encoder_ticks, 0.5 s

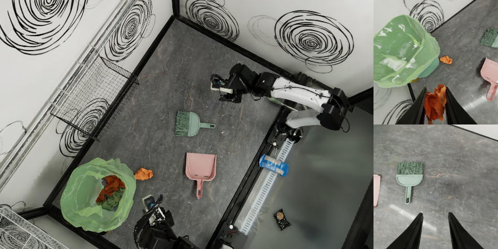R joints 0 75 51 -34 -14 -20, 325 -262 144, 51 24 -82, 42 -91 -1, 46. L joints 4 70 71 -49 13 37, 335 296 272, 67 -17 -72, -51 -82 -27, 32. Camera 282 127 1224, 10 -17 -98, -86 -51 0
2048,2898,2632,1659,1888,1816,46,2094,2843,2855,1495,2191,2474,32

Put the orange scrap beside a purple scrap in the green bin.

2048,2898,2632,1659,1888,1816,46,2075,2948,3041,1514,2085,2422,28
